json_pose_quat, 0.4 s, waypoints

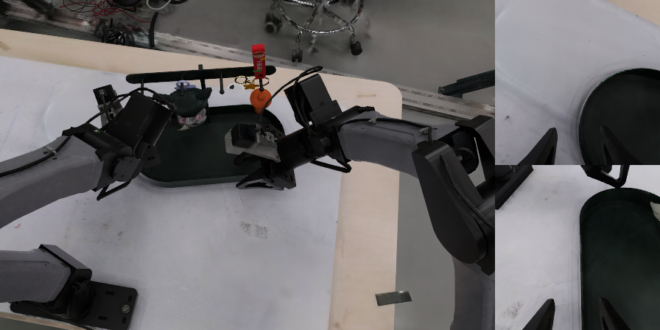R 263 77 49, -24 77 -59, 96 26 -5, 45. L 268 289 59, 49 30 -82, 52 -86 -1, 45. Camera -87 7 827, 43 7 -90, 17 -99 0
{"right": {"position": [0.263, 0.077, 0.049], "rotation": [0.374, -0.551, -0.700, -0.258], "gripper": 0.045}, "left": {"position": [0.268, 0.289, 0.059], "rotation": [0.083, -0.920, -0.255, -0.287], "gripper": 0.045}}

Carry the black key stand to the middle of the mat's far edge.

{"right": {"position": [0.263, 0.094, 0.025], "rotation": [0.365, -0.543, -0.704, -0.276], "gripper": 0.046}, "left": {"position": [0.275, 0.290, 0.026], "rotation": [0.077, -0.921, -0.257, -0.282], "gripper": 0.046}}
